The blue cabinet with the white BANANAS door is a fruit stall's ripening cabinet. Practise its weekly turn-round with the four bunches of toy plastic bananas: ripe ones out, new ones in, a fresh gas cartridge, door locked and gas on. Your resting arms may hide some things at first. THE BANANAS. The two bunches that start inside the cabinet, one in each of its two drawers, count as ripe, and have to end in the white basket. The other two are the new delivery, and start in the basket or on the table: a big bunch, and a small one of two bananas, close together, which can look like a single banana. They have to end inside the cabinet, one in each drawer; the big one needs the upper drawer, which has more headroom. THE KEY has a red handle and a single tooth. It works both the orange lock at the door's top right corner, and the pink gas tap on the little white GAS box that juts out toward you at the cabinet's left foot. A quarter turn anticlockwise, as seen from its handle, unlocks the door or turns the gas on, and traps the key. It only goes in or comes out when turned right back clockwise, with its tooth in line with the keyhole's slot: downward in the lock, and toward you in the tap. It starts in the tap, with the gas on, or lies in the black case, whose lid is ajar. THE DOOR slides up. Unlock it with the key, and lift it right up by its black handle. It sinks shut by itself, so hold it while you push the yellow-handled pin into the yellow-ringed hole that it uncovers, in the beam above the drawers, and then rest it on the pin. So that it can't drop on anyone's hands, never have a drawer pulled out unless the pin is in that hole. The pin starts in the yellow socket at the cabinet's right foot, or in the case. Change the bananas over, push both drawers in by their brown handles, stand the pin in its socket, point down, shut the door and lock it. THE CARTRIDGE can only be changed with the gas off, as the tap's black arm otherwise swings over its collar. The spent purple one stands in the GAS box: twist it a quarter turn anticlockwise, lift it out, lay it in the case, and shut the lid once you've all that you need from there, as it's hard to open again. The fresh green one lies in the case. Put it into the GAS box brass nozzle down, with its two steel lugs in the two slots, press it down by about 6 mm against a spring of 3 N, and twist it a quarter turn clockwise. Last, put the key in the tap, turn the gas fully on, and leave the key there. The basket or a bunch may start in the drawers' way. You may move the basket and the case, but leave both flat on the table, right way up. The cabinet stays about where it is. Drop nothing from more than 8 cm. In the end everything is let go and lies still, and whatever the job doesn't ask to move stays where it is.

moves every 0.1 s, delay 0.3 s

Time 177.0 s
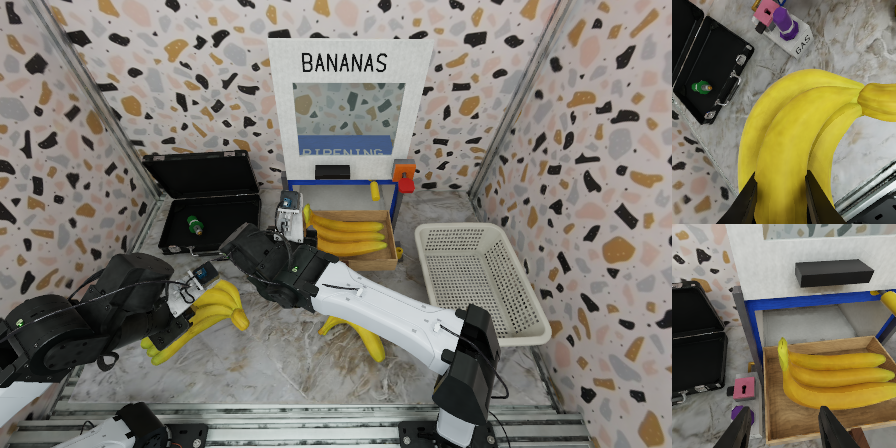C550 R478629359511539591599500488050 L429641319509581558565540435031

R499517511496500496500
R498517513496500497500
R496517513496500497500
R495515513497499497500
R495512512498499498500
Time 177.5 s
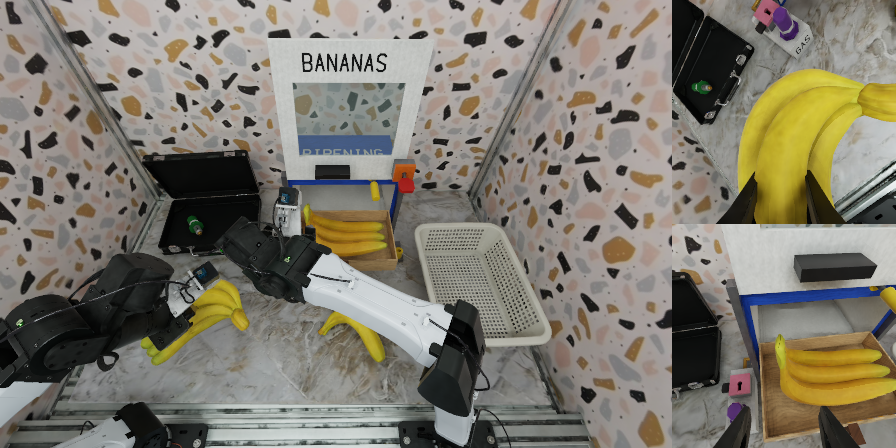C550 R478631360514543589599498486050 L429641319509581558565540435031

R495508510
R495508508
R495508506
R495509506498499498500
R496509505498499498500
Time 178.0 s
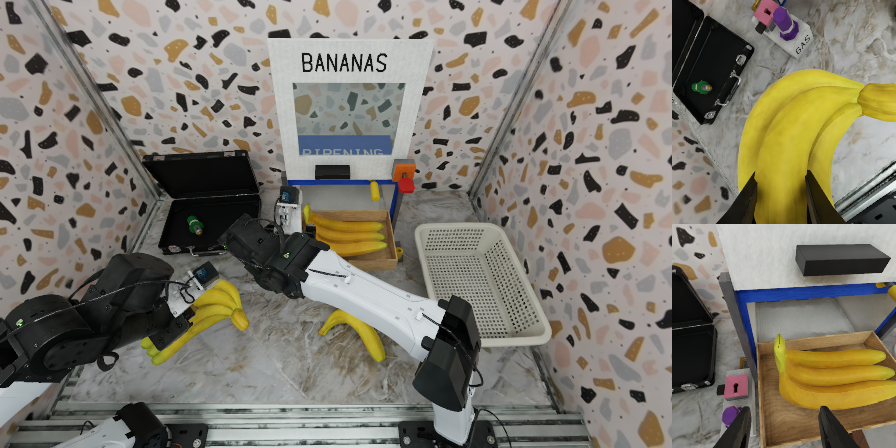C550 R479633362514544589599496486050 L429641319509581558565540435031

R496509505498499498500
R496508505
R496508505498499498500
R496508505
R496508505
R496508505
R496508505
R496508505
R496508505
R497507505
R498503504
R499500502
R499498501
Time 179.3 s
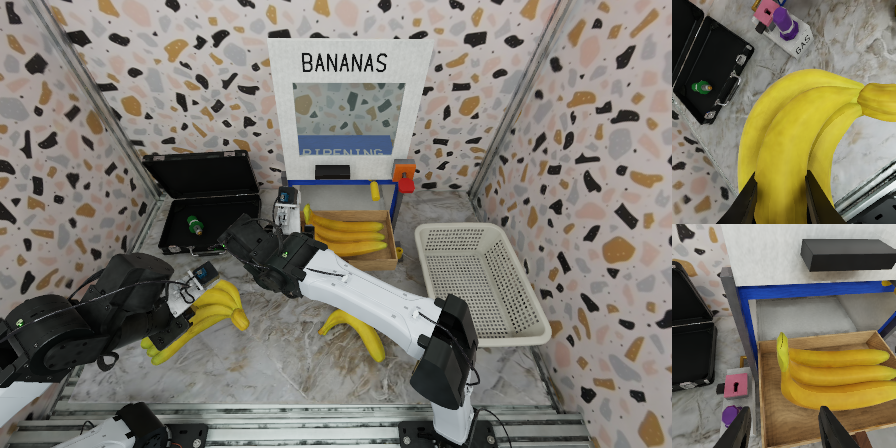C550 R478635363514545588599495486050 L429641319509581558565540435031

R499498501
R499498501
R499498501
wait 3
R502504511500500502500
R504508521500499503500
R506514530500499503500
R505519532499499503500
R501519529499498502500
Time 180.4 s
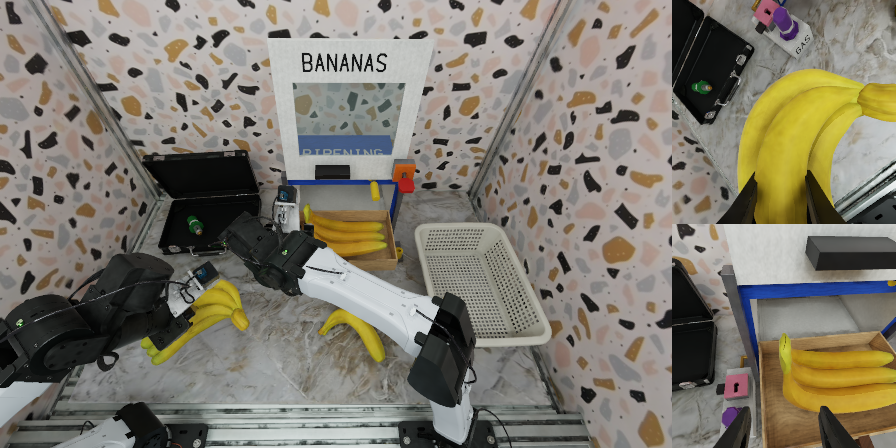C550 R478636365514545588599496487050 L429641319509581558565540435031

R498519526499497501500
R497519523499497500500
R498519521
R497514513
R497510506
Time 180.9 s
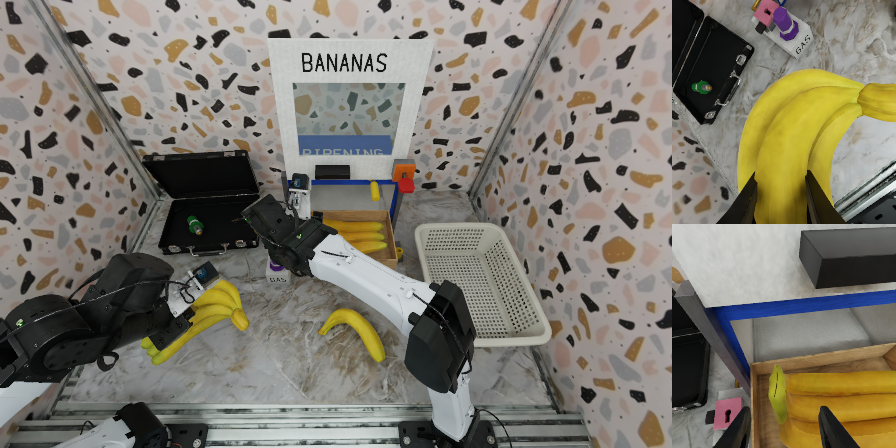C550 R481640378513546588599499486050 L429641319509581558565540435031

R497506501500498500460
R498505499500499500460
R499506499500499500469
R499506498499499500488
R500506498499500500492
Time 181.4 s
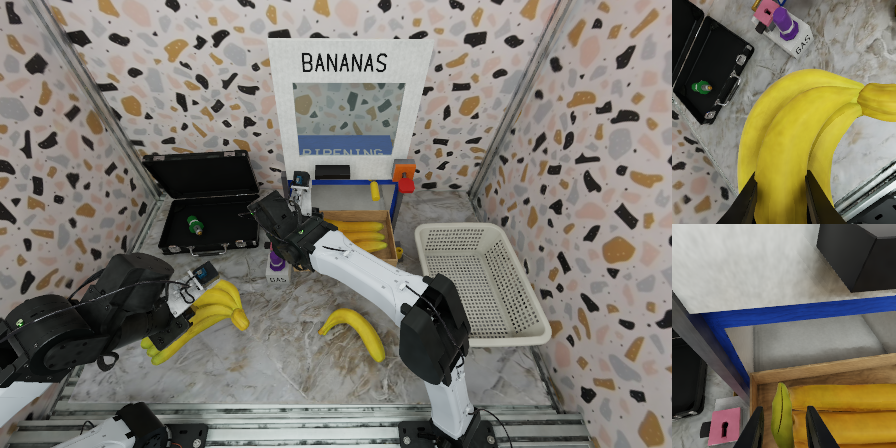C550 R481643382512546588599499487022 L429641319509581558565540435031

R500506498499500500492
R500506498499500500492
R500490498
R500474498
R501457486
R504448473
R520462467499504499492
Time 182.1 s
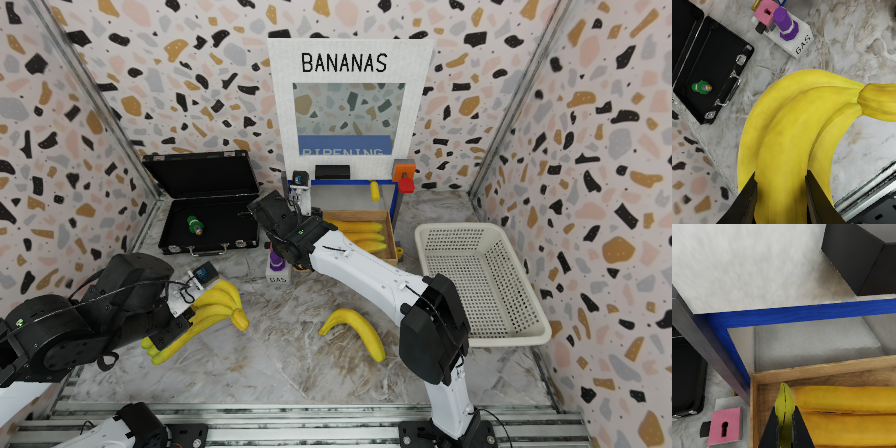C550 R480642382512546588599498488009 L429641319509581558565540435031

R534475466498507498492
R547480470499509498492
R554480474500511499492
R557480478502513499492
R558482481502513500492
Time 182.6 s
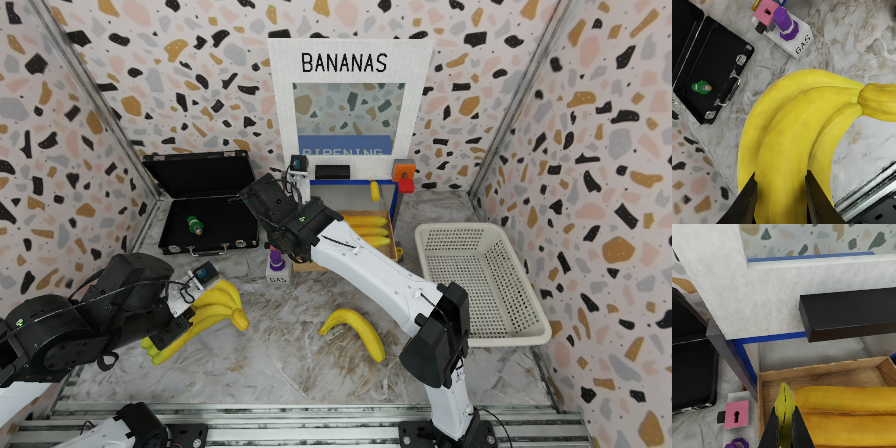C550 R482629376511548587599500487009 L429641319509581558565540435031

R558485481502513499492
R557485481502513499492
R556484480502513499492
R556485481502513499492
R557487480502513499492
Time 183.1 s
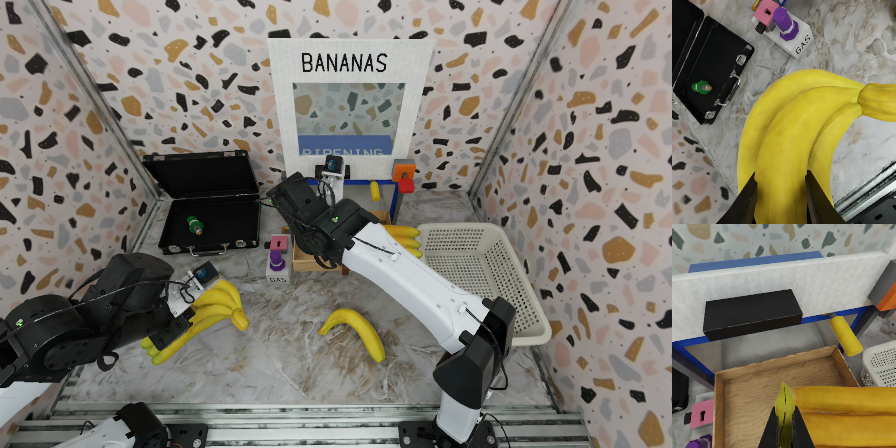C550 R500625370522549584597499476009 L429641319509581558565540435031

R557488480502513499492
R557490482502514499492
R557491483502515498492
R556493485501516498492
R556497486501516498492
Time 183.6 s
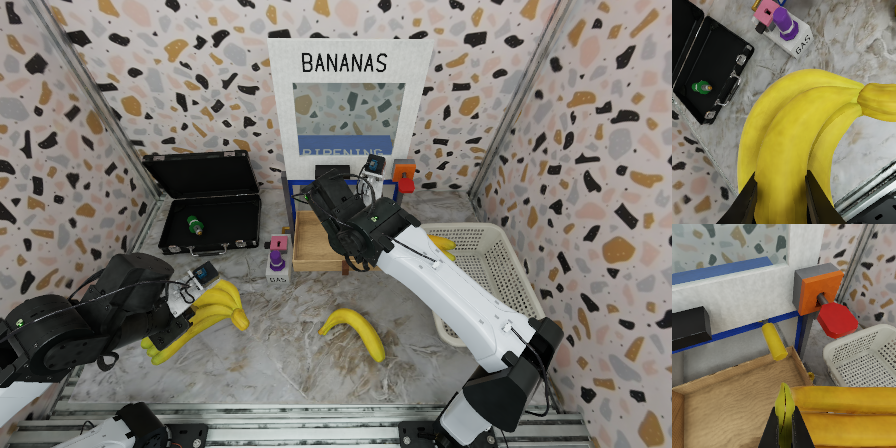C550 R519621366533549581593500463009 L429641319509581558565540435031

R556499487501517498492
R556501487501517497492
R554500489501518498492
R553501490501518498492
R552501490501518498492
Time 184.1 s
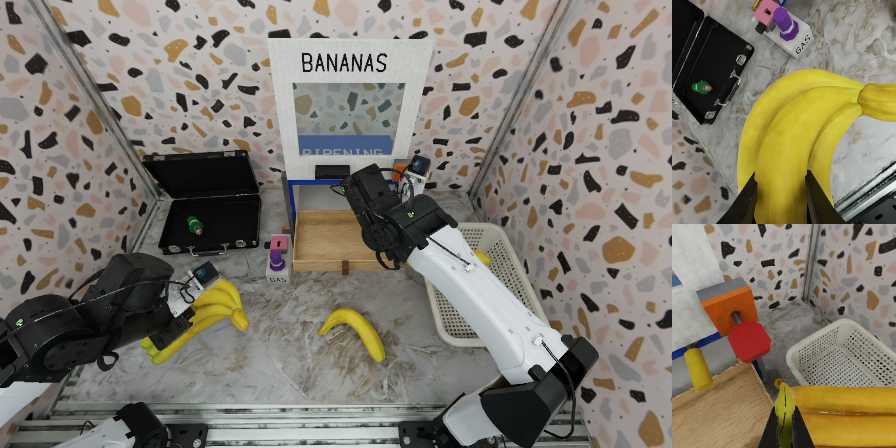C550 R540621364547550573584500446009 L429641319509581558565540435031

R552503490501518497492
R552502489501518497492
R551502489501518497492
R550501490502518497492
R549502491501518497492
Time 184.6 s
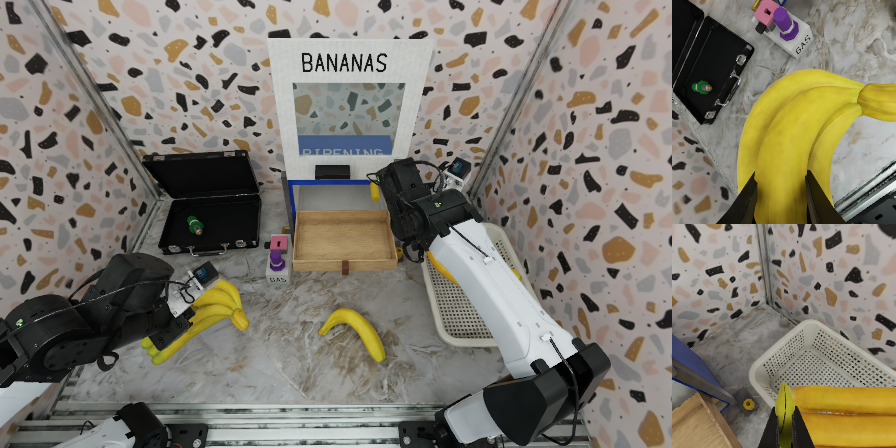C550 R560624364561551560570500429009 L429641319509581558565540435031

R547504493501518497492
R545509498500519497492
R543512503500519497492
R535510504501517497492
R531510508502518497492
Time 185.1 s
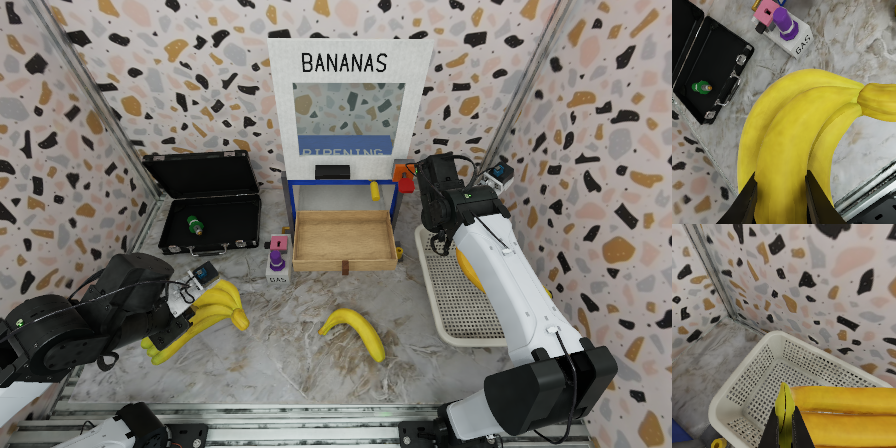C550 R581626363573552544552500415009 L429641319509581558565540435031

R528511511503520497492
R524510509502518497492
R519512506500516496492
R515511502500514496492
R513508504500514496492
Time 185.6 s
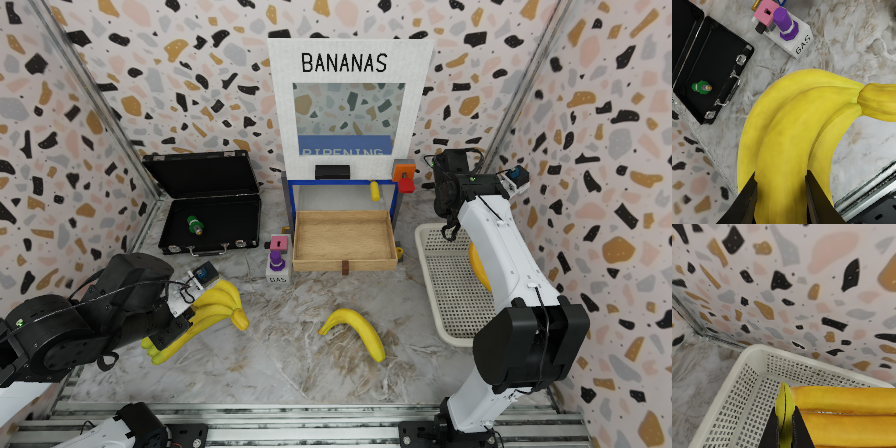C550 R595634369581553527532499405009 L429641319509581558565540435031

R513508503499513496492
R511506500498512495492
R510504496498510495492
R508501493497509495492
R508500493497508495492
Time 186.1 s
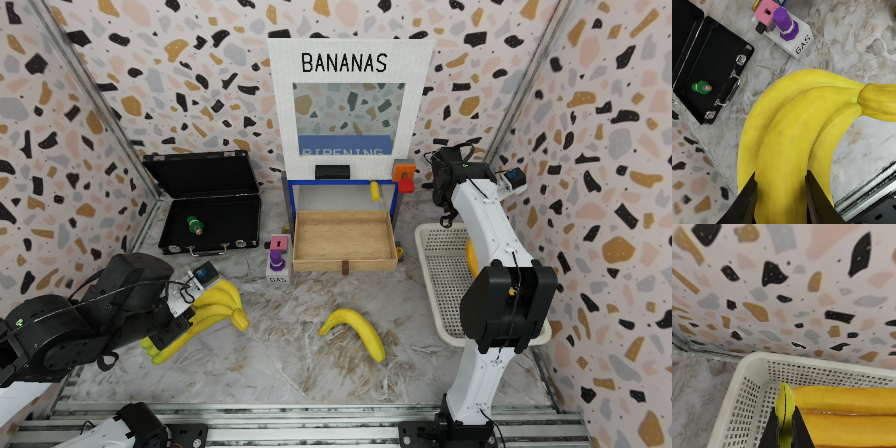C550 R601641375583554515517501401009 L429641319509581558565540435031

R508500494497507495492
R508501494496506495492
R508500494496506495492
R507499494496505495492
R506497493496504495492
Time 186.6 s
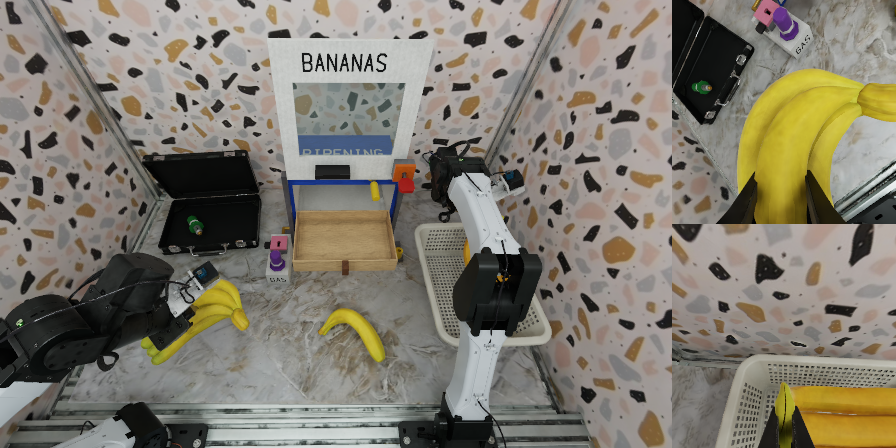C550 R603644377584554508508502400009 L429641319509581558565540435031

R505496491496503495492
R504494490496502495492
R504494490496502495492
R504494491496501495492
R504494491496501494492
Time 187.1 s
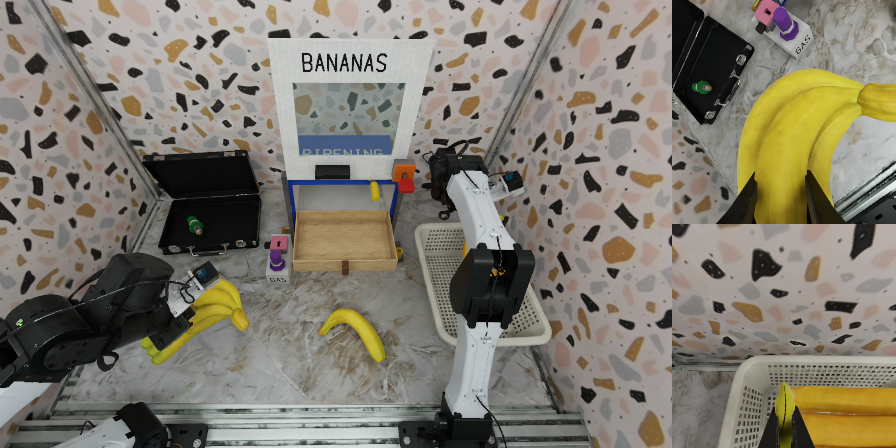C550 R604646378584554505504502400009 L429641319509581558565540435031

R504494491496501494492
R504494491496501495492
R504494491496501495492
R504494491496501495492
R504494491496501495492
R504494491496501495492
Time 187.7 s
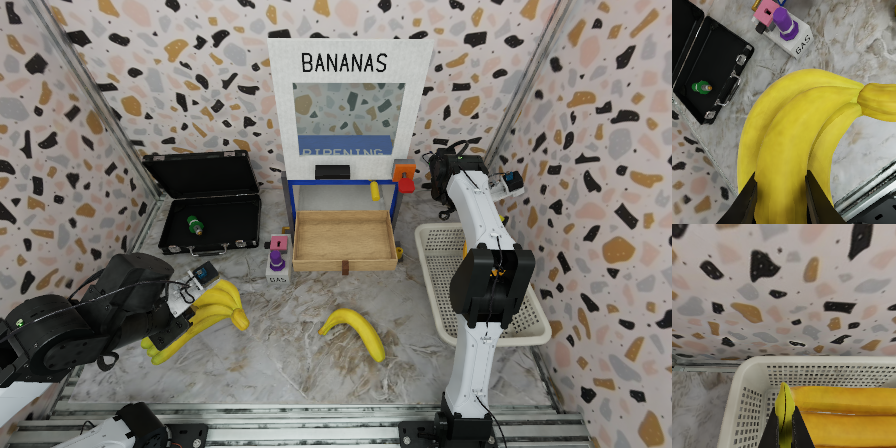C550 R604646378584554505504502400009 L429641319509581558565540435031

R504494491496501495492
R503495492496501495492
R502497493497501497492
R501498495498501498492
R500499497
R500500498
R500500498
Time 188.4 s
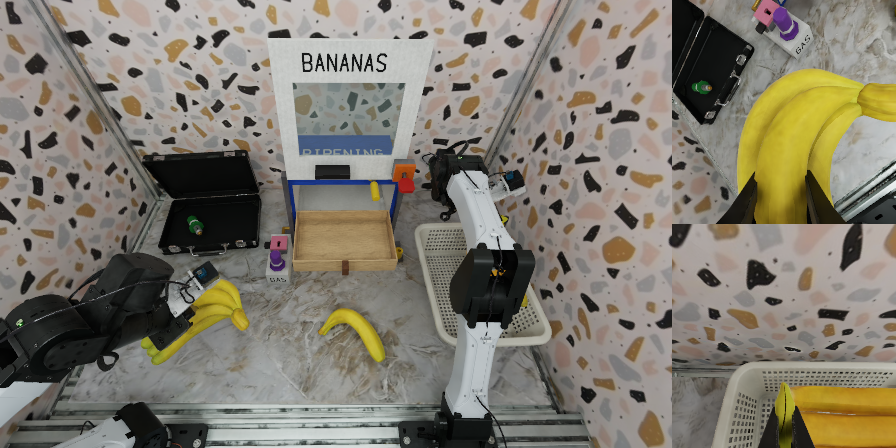C550 R605645377586551503503500400009 L429641319509581558565540435031

hold
hold
R500505499496498498492 L512499509500502499490
R500509500492497495492 L525498517501503499490
R499509500493497496492 L524496517502503498490
R499514502496497497492 L530496522503503498490
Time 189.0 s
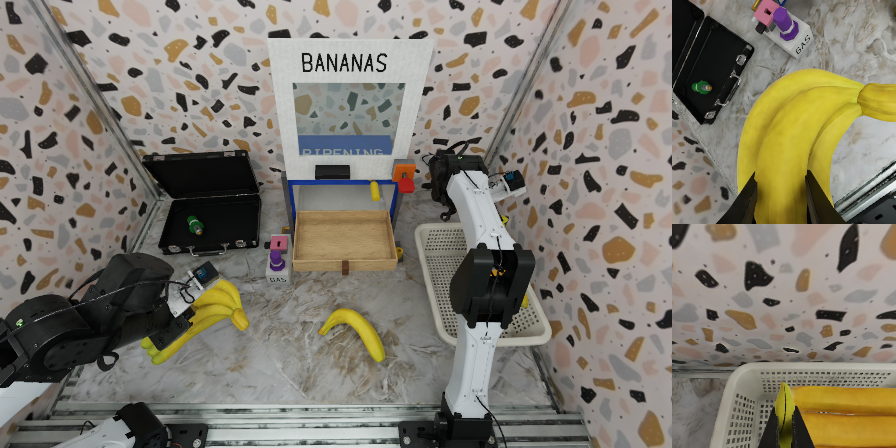C550 R605645376586550502503499400009 L429641319509581558565540435031

R499524502498498498492 L530494524504503497490
R499532502 L535490526505503496490
R498529504503498500492 L538490529505503496490
R499524505505498500492 L539491530505504496490
R498521505506499500492 L539491529505504496490
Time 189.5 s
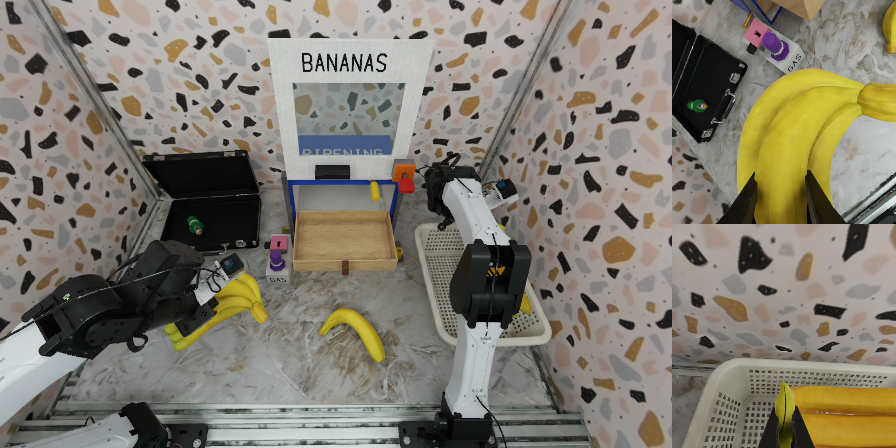C550 R606654374588548498504489401009 L440641326512581557560540431031

R498516506506499500492 L539491529505504496490
R498514506506499500492 L540490529505505497490
R498515505505499500492 L539491529505505497490
R498517503504499500492 L540491528505506497490
R498518504504499500492 L540492528505506497490
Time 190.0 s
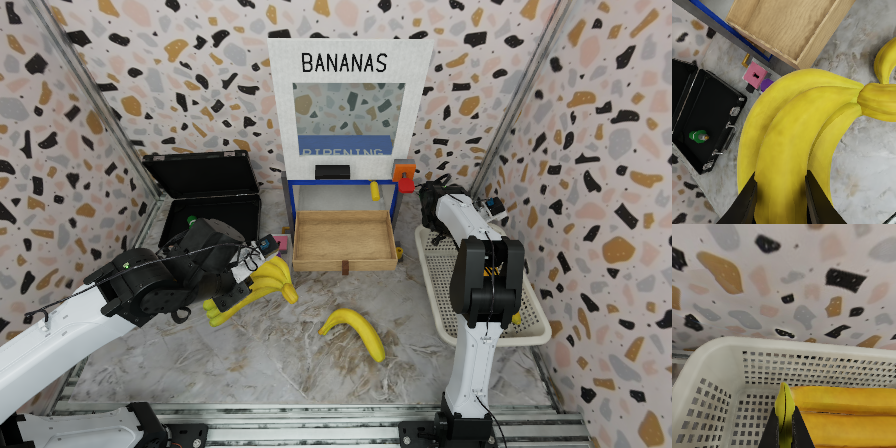C550 R606667374588548498504488401009 L455640336517579559558540429031

R498519504503499500492 L540492527504507497490
R498512504503499500492 L541492527504507497490
R498507504 L541493527504507497490
R498506504 L542494526504507497490
R497506503 L541494525503507497490
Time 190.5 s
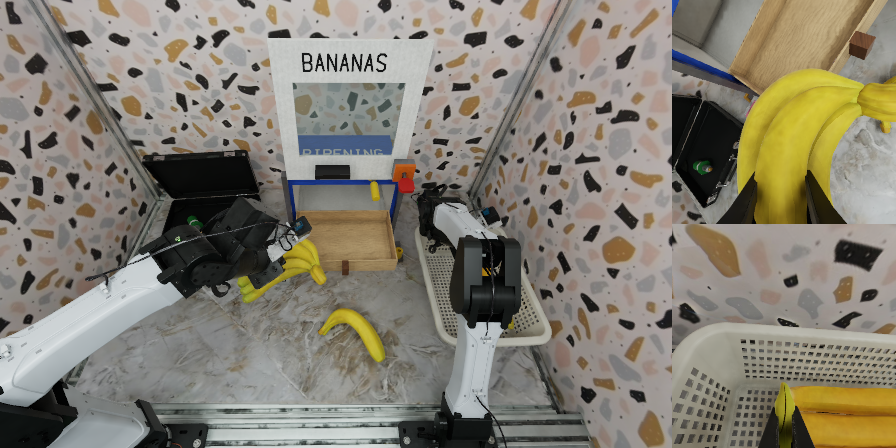C550 R606674374588547499504490401009 L470638348522576561554542427031

R497506503 L538495523503507498490
R497506503 L533495520503507498490
R497506503 L528497515502506498490
R497506503 L521498510501505499490
R497506503 L519498509501505499490
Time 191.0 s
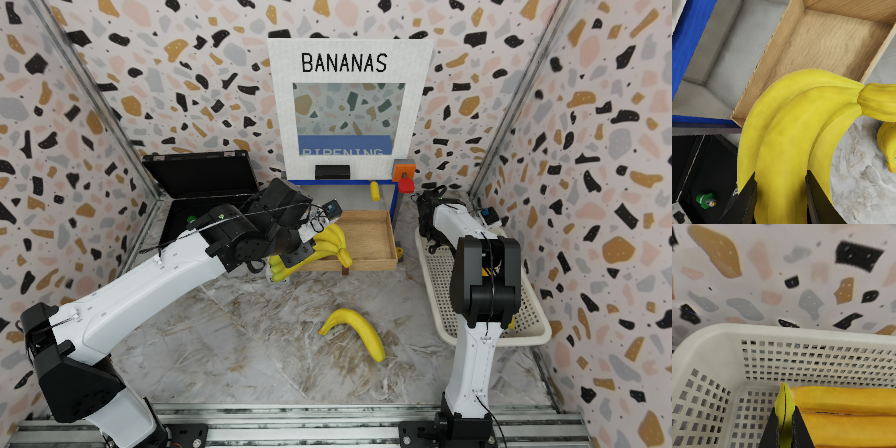C550 R606674374589546500505490401009 L485636358528574562551544426031

R497506503 L516500507501504499490
R497506503 L514501506500504499490
R497506502 L513502506500504500490
R498506501 L514501506500504499490
R498506501 L513502505500503500490
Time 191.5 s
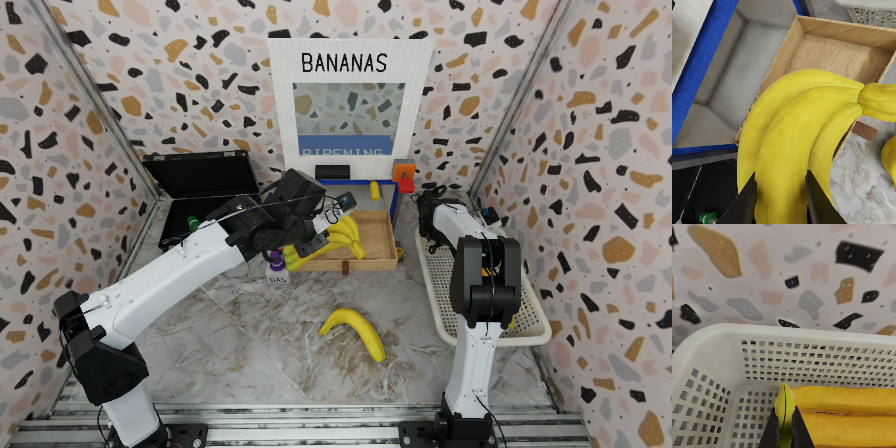C550 R606674374589546500505490401009 L492635362531572563549545425031

R498506501 L512503504499503500490
R498506501 L511503503499503500490
R498506501 L507505501499503501490
R498506501 L504506500498503501490
R498505501 L503506499498503501490
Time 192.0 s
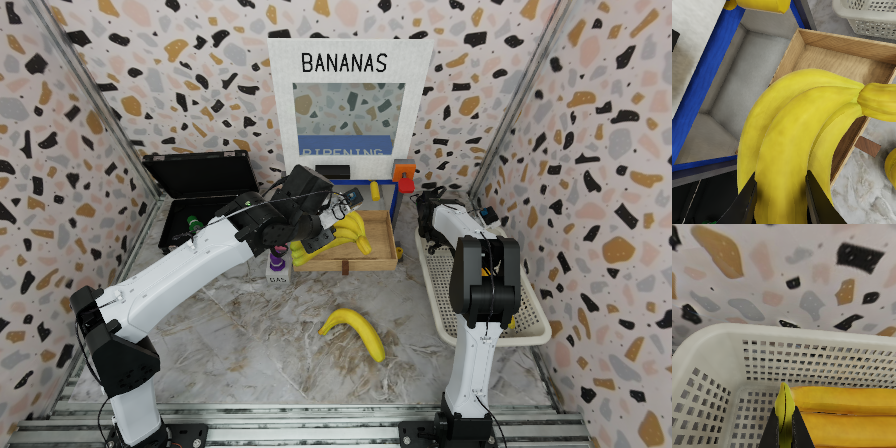C550 R606674374589545500505490401009 L495634365532570563548546425031

R498506501 L503505499
R498505501 L503505499
R498505501 L503505500
R498505501 L503505500
R498505501 L503505500
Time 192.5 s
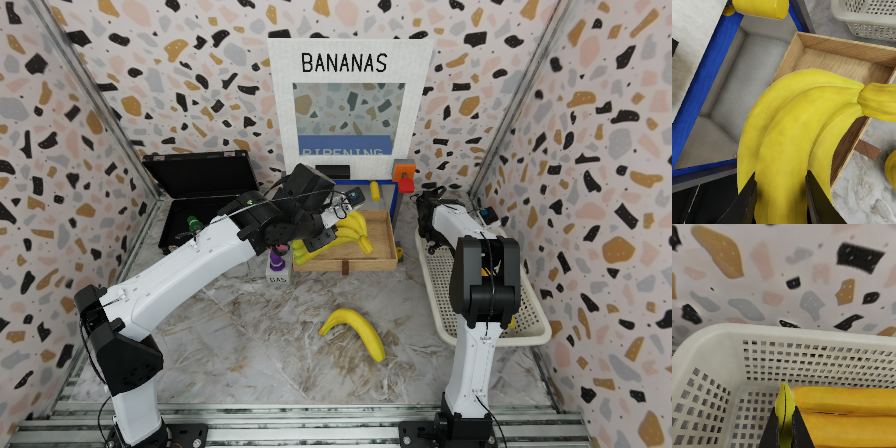C550 R606674374589545500505490401009 L496634365533570563547545424031

R498505501 L503505500
R498505501 L503506500
R498505501 L503506500
R498505501 L503506500
R498505501 L503506500
R498505501501500502530 L504509513
R498505501501500502530 L505512526498501501490
R499503500500500502522 L504514529497501501490
L499515527496501501490
R501497498 L497514520495501501490
R501496498497500498500 L499511517496502501490
R497493497497500498500 L501515511494503500490
R493490497497500498500 L500522507492503501490
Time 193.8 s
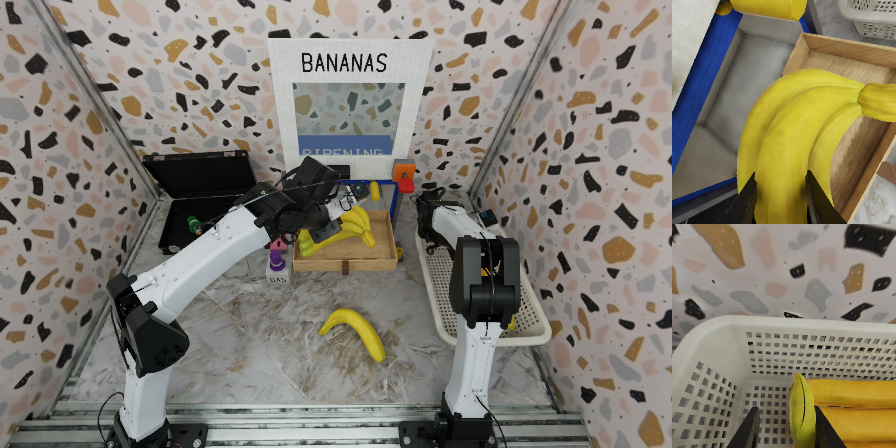C550 R605676376587549502505495400038 L499638374533572561546544423031

R489488497496499498500 L499527503490503501490
R486486498496499498500 L500527503490503501490
R485484498496499498500 L500528503489504501490
R487484497496500497500 L501530503488504500490
R483480492497494496500 L499523501491503500490
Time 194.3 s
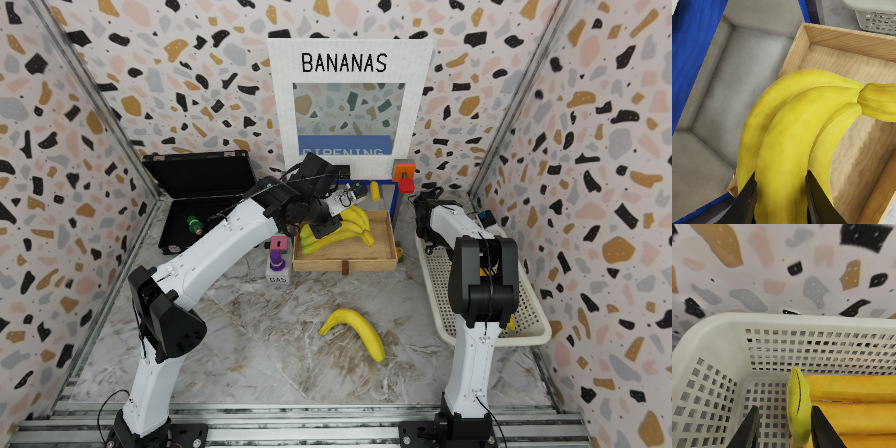C550 R603676375587549502504496400038 L500645378534576555544539419031

R479476487497489495500 L498516499493502501490
R484474482499483493500 L498507497496501500490
R492465484504479492500 L499503497
R496462489507476491500 L498504498
R501463496508475490500 L498504498
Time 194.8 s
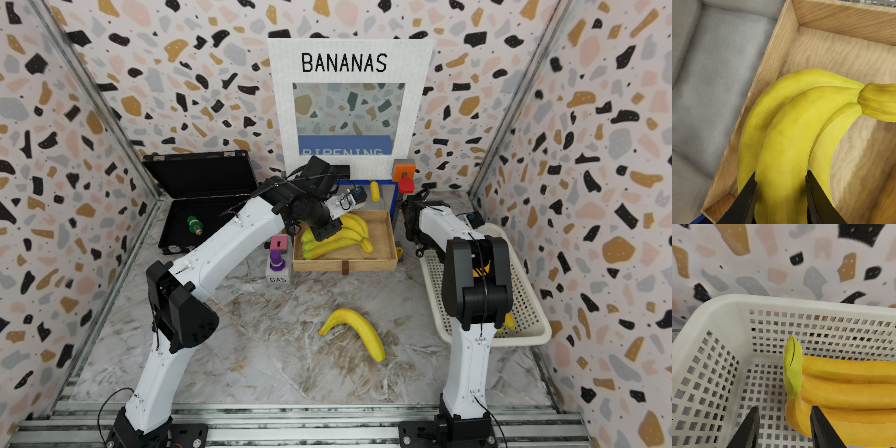C550 R596676373587549505510493401038 L500652379535581547542531415031

R502466500508475489500 L498504498
R501468502508475489500 L498504498
R500468502509475490500 L498504498
R500467503509476492500 L498504499
R500468506508482493500 L497504499
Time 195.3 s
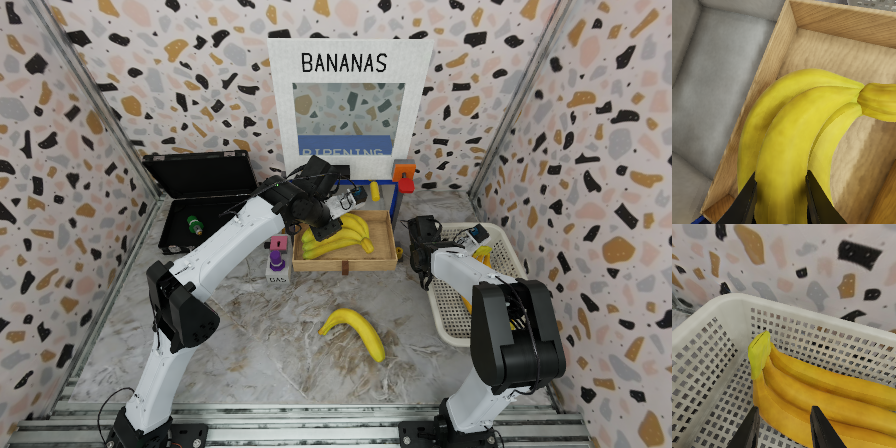C550 R593671363584544532538494408038 L500652379535581546542531414031

R499469507508484494500 L498503500
R498473506507486494500 L498503500
R500478500506487494500 L498503500
R500477500506488495500 L498503500
R500476500506488495500 L498503500
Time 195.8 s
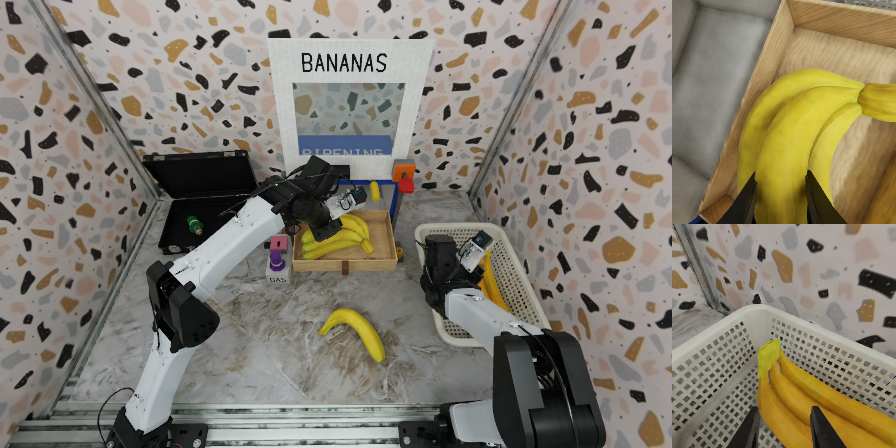C550 R592667362576537554559497419038 L500653379536582545541530414031

R499476500506488495500 L498503500
R499478501505490495500 L498503500
R499481503504493496500 L498503500
R500482505504496497500 L498503500
R501483503504498497500 L498503500
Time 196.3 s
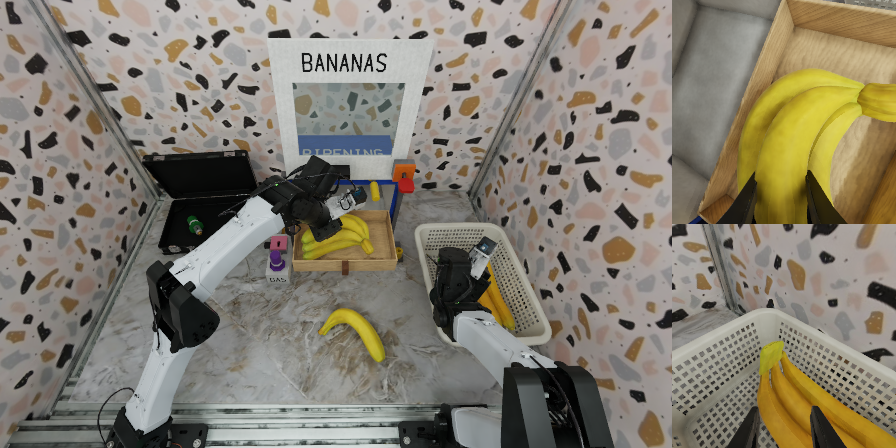C550 R591665359569533565569498428038 L500653379536582545541530414031

R501484502504499497500 L498503500
R502484501504499497500 L498503500
R502484501504500498500 L498503500
R502484501504500498500 L498503500
R502484501504500498500 L498503500
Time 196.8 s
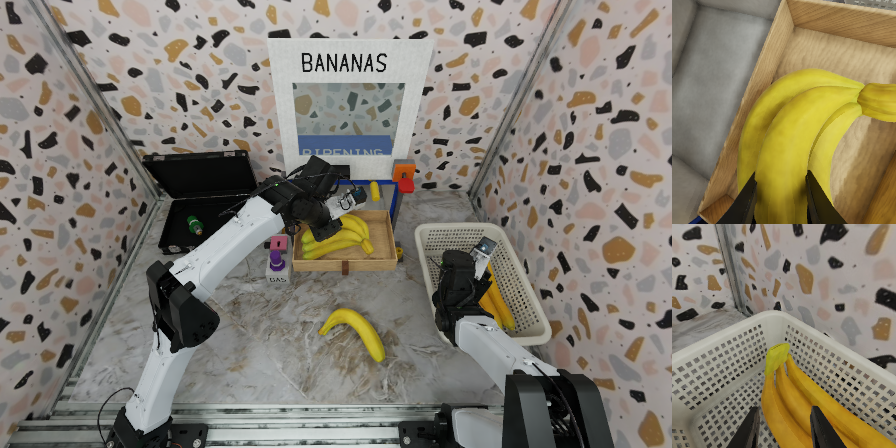C550 R590664360566532568573497431038 L500653379536582545541530414031

R502484501504500498500 L498503500
R502484501504500498500 L498503500
R502484501504500498500 L498503500
R502484501504500498500 L498503500
R502485501503500498500 L499503500
R502489502 L499503500
R501493502 L498503500
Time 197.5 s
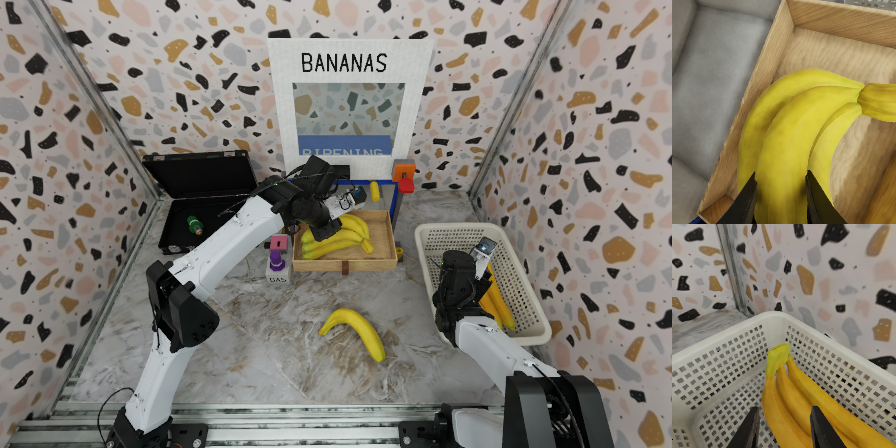C550 R590663360565531569573498432038 L500653379536582545541529414031

R501495503 L499503500
R500495503 L499503500
R500494503 L499503500
R500495503 L498503500
R500495503 L498503500
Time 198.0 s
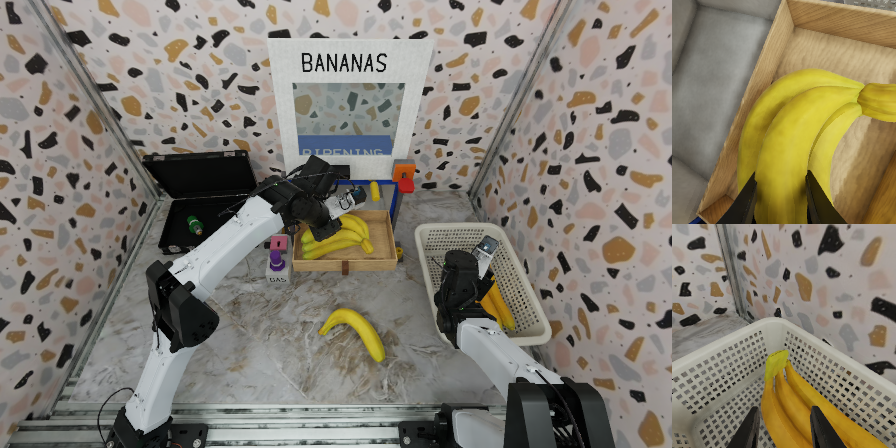C550 R591661360566529569573498432038 L500653379536582545541529414031

R500495503 L499503500
R500495503 L499503500
R500495503 L499503500
R500495503 L498503500
R500495502 L499503500
R500496502 L499503500
R500498501 L499503500
L498503500
L499503500
L499503500500500501530
L499503500500500501530
L499502500500500501526
L499498501
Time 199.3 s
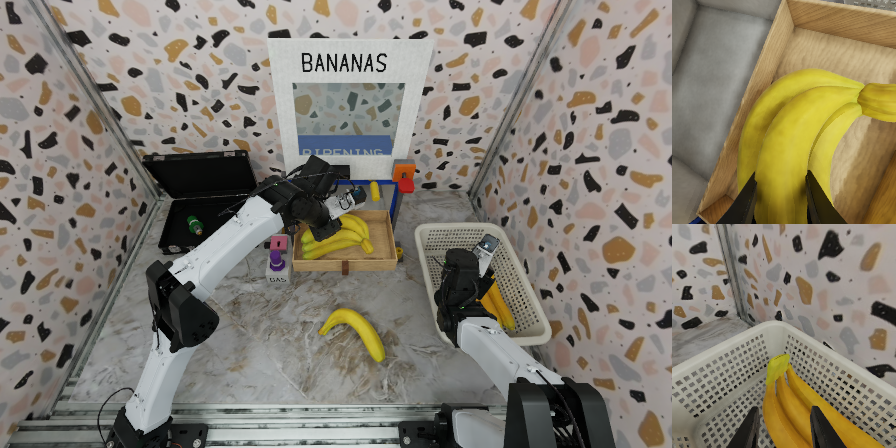C550 R591660360566529570573498432038 L500653379536582545541529414032

L500497501
L500497501
L494482494
L488469487
L482453476503498498500
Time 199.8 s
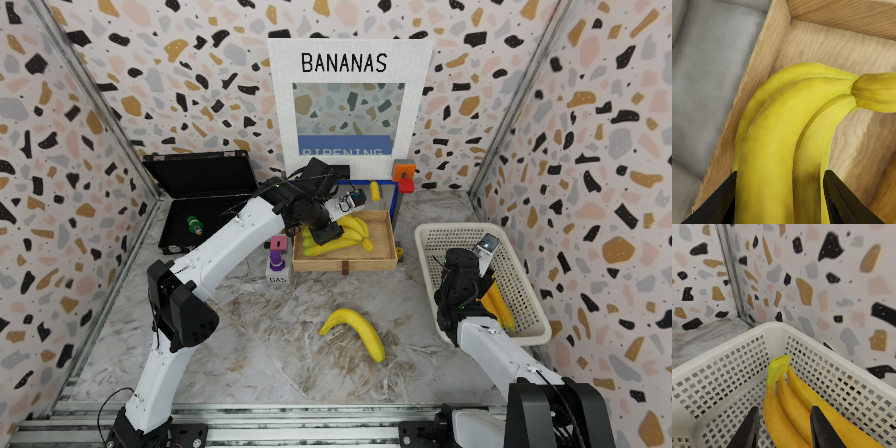C550 R591660360566528570573499432038 L500655378535583543541528413060

L478437468505495496500
L485440466509490492500
L494452471512485488500
L506474475513482486500
L515484484515480484500
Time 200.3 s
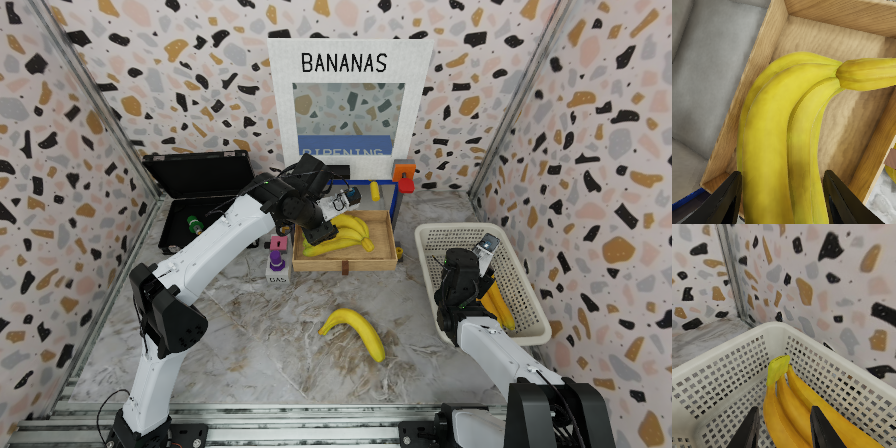C550 R591660360566528570573499432038 L495647373535583544543528414060

L516487492517478482500
L514483495519476480500
L513479496520476478500
L512477495521476477500
L512478495521475477482
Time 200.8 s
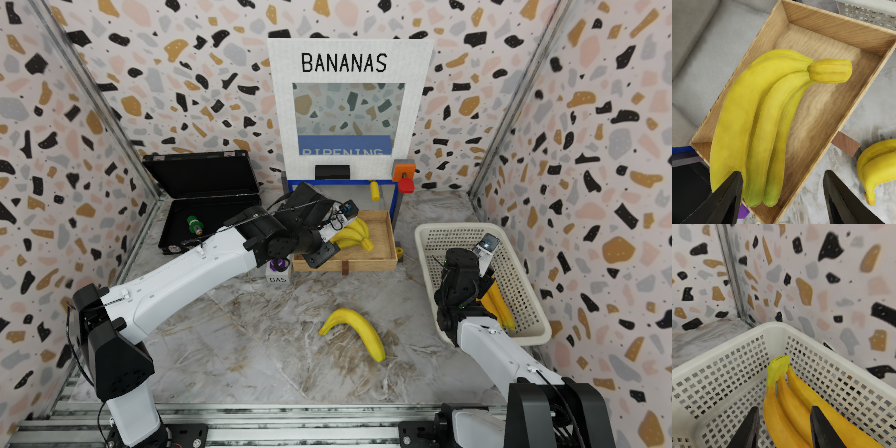C550 R591660360566528570573499432038 L496647360533575557559531425060

L511481494520475477482
L510482493520475477490
L508483492520475477500
L506484491520475476500
L506488491519474476500
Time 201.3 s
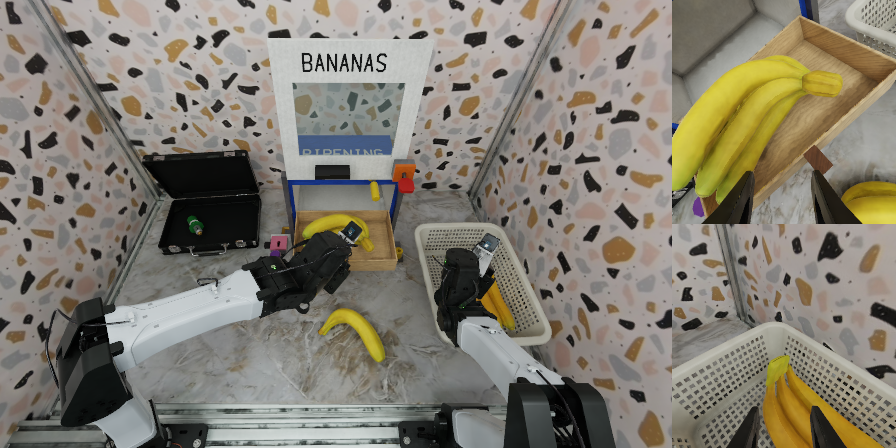C550 R591660360566528570573499432038 L501652354528559576578532447043

L506498490518474477500
L506508489517474479500
L504519487516475481500
L503523486516475481500
L500521503515478483500
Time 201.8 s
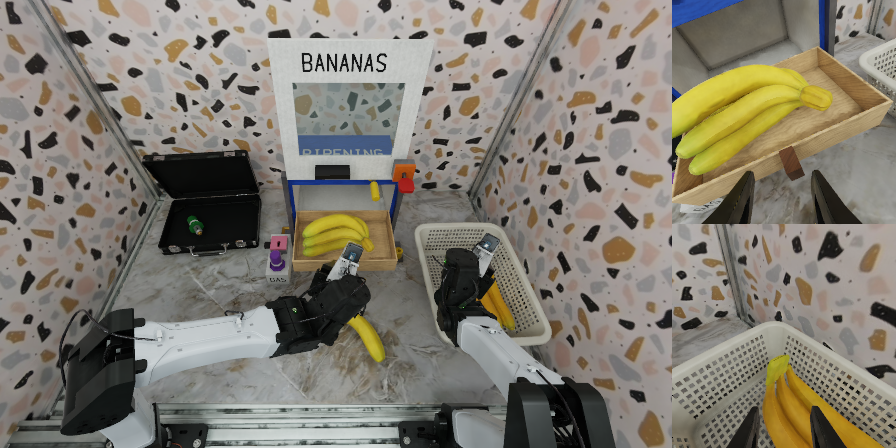C550 R591660360566528570573498432038 L505653347518538591594521472042

L498518519513481485500
L496509522510486488500
L494501528507490490500
L497494531506493492500
L499492523505495494500
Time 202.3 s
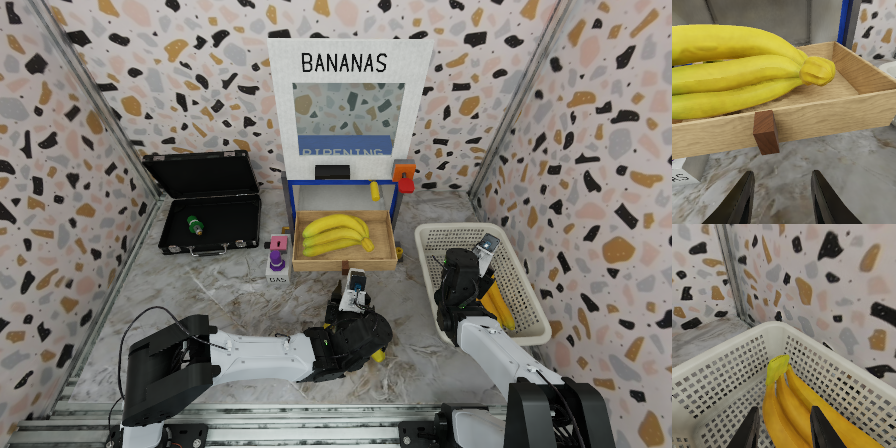C550 R591660360566529569573498432038 L508667346503524597599510494042

L503494514503497497500
L505494504502500498467
L507493500502500498467
L507494500502500499483
L502494500502498500494
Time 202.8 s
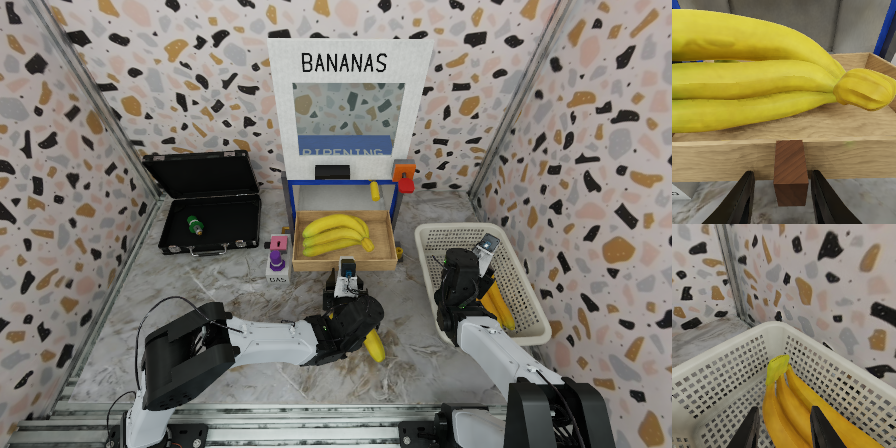C550 R591660360566528569573498432038 L505668355496520598600504503034

L502494500502498500494
L502494500502498500494
L501494515502498500490
L501493530502498500490
L503492542
L503492549
L503492538
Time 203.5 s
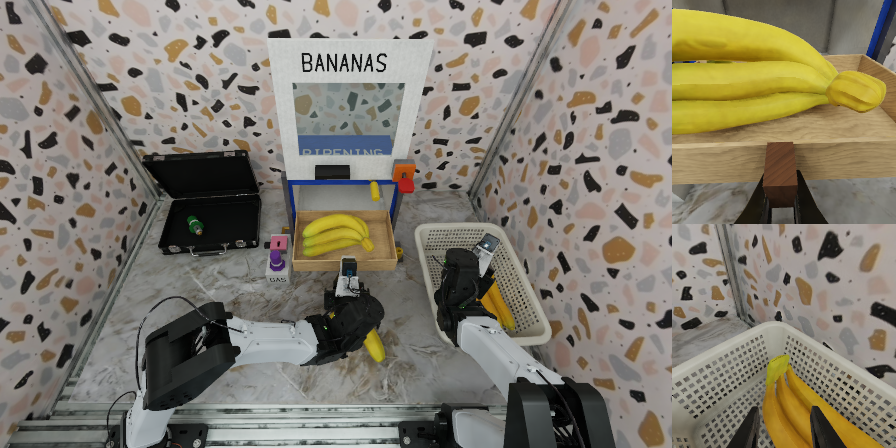C550 R591660360566529569573498432038 L506668356498521598600502501016

L503492537
L503492539
L504491536
L504491539
L503491540
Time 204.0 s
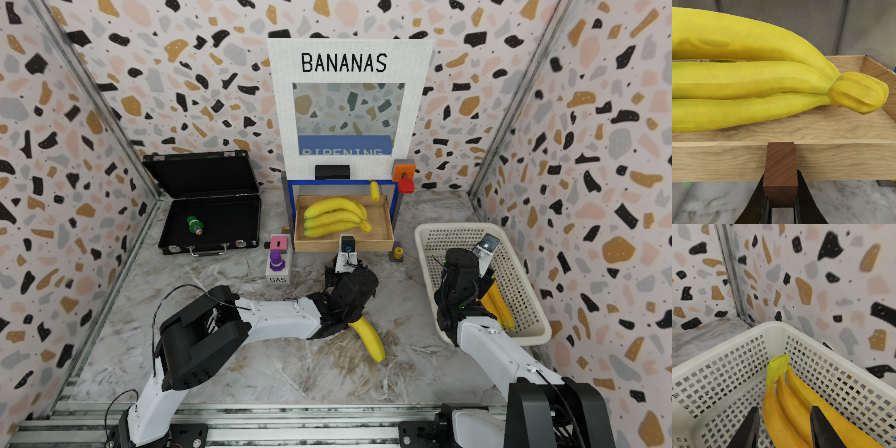C550 R591660360566529569573498432038 L506668372497521598600501503016

L504491535
L504490536
L504489536
L504489530
L504489523
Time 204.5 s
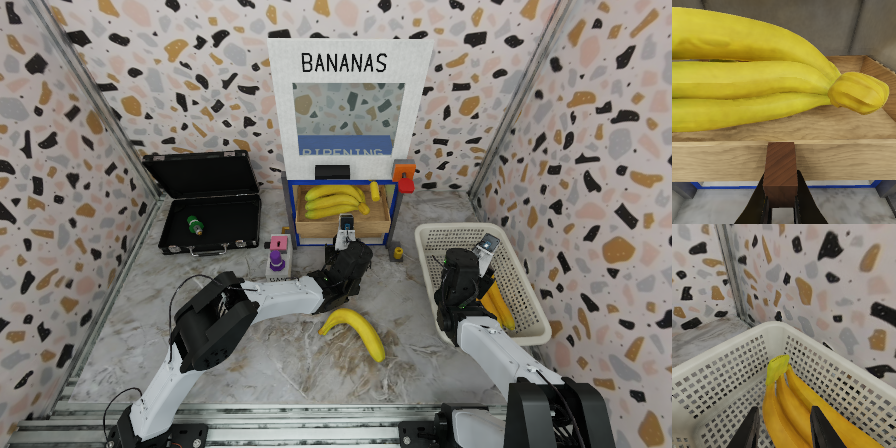C550 R591660360566529569573498432038 L506668386497521598600501503016

L504488517
L504487517
L504486518
L504486513
L504486508
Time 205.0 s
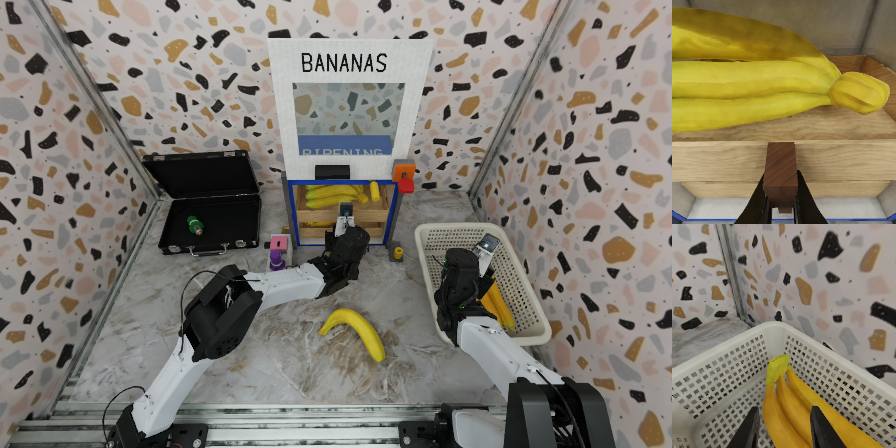C550 R591660360566528569573498432038 L506668397497521598600501503016

L504486509502501501521
L504485512502501501521
L504486514502501500516
L501495514
L499502513
